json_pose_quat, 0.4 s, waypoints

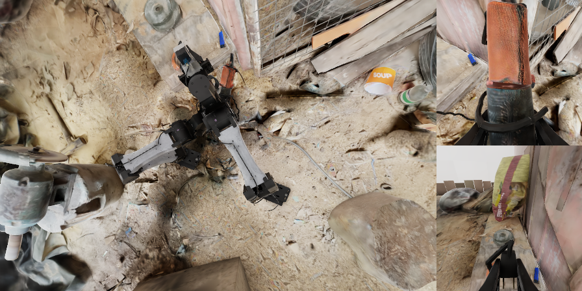R 362 189 440, 66 75 -9, 75 -66 0, 21. L 306 78 233, 86 -13 -49, -12 -99 5, 52. Camera 158 -122 1091, -5 17 -98, 34 -92 -18
{"right": {"position": [0.362, 0.189, 0.440], "rotation": [0.277, -0.675, -0.303, -0.613], "gripper": 0.021}, "left": {"position": [0.306, 0.078, 0.233], "rotation": [0.052, 0.863, -0.041, 0.502], "gripper": 0.052}}

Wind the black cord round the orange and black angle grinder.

{"right": {"position": [0.330, 0.057, 0.413], "rotation": [0.231, -0.696, -0.253, -0.631], "gripper": 0.000}, "left": {"position": [0.324, 0.199, 0.256], "rotation": [0.008, 0.833, -0.014, 0.552], "gripper": 0.011}}
